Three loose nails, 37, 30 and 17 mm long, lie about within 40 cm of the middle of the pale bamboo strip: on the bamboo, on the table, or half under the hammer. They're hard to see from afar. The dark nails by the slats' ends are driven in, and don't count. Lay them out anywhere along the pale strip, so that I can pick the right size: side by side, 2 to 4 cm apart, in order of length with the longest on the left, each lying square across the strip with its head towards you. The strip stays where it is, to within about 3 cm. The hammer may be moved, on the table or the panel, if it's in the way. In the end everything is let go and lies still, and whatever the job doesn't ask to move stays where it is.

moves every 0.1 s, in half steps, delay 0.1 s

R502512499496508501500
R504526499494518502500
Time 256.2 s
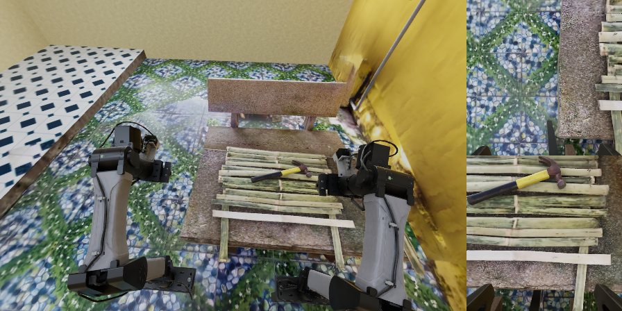C550 R586640334503588548600500494092 L434641346503589546600500494092

R513572495483550505500
R519608493475576507500
R526632489470602510500
R535636491470618512500
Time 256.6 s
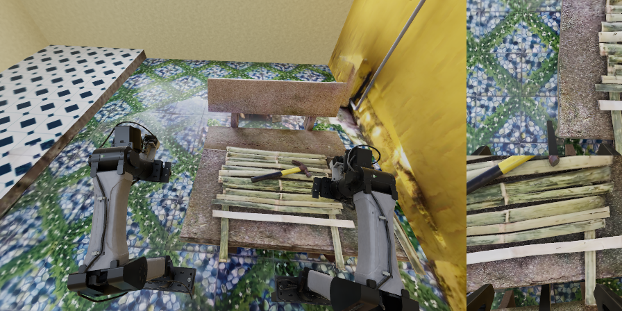C550 R586653333508594535596502473092 L434641346503589546600500494092

R538644496473626515481
R536648497474630519481
R531642494481626522474
R528636495486624524483
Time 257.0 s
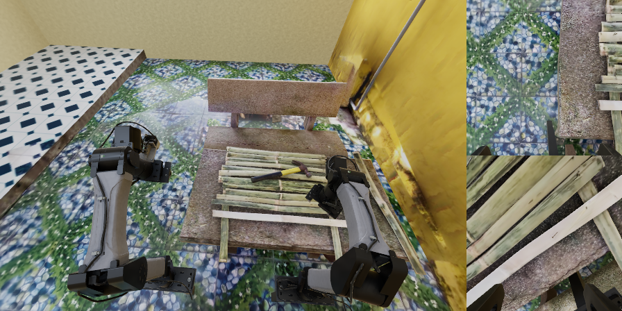C550 R590681331510599506561499421066 L434641346503589546600500494092

R520610497493606522475
R506588500497586521483
R499560504502556516477
R494546502501534510485
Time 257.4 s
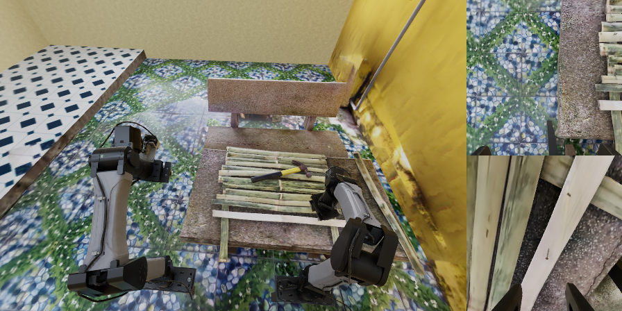C550 R594697331503600500520500402034 L434641346503589546600500494092

R493532498500520506485
R495526495497512505492
R494518491495508505500
R495514487493506506500
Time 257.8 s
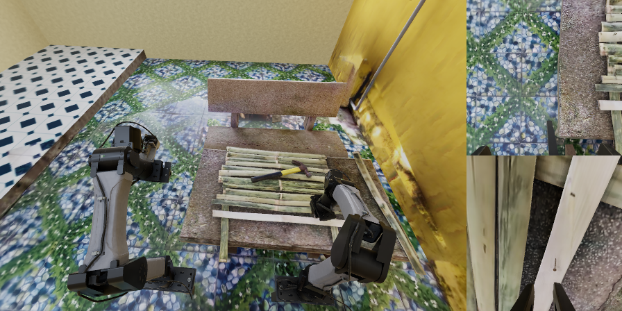C550 R594700333502600503514503401019 L434641346503589546600500494092

R494512485493504506500
R494510483491504506500
R493510481491504506500
R493510481491504504500
